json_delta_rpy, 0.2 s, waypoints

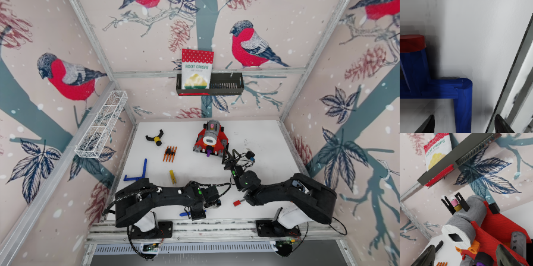R 312 -89 227, 97 22 14, 26 -80 -55, 60. L 81 81 22, -1 0 -100, -99 -16 1, 58. Camera -124 54 897, 64 1 -77, -1 -100 -2

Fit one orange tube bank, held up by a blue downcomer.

{"right": {"position": {"x": 0.0, "y": -0.1, "z": 0.0}, "grip": 0.65}, "left": {"position": {"x": 1.8, "y": -4.1, "z": -4.1}, "rotation": {"roll": -0.7, "pitch": -0.2, "yaw": 0.4}}}
